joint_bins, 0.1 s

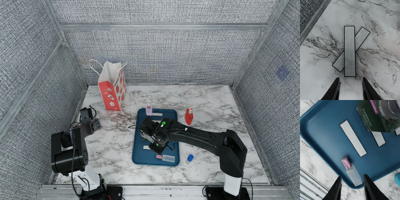R joints 60 110 90 -63 3 5, 203 27 106, 11 8 -99, 81 -58 4, 36. L joints 16 96 45 -3 -7 -10, 368 430 38, 52 27 -81, 47 -88 1, 37. Camera -119 58 896, 63 1 -78, 1 -100 -1

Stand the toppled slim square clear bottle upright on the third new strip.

128 133 132 121 131 117 94 128 128 128 128 128 128 98
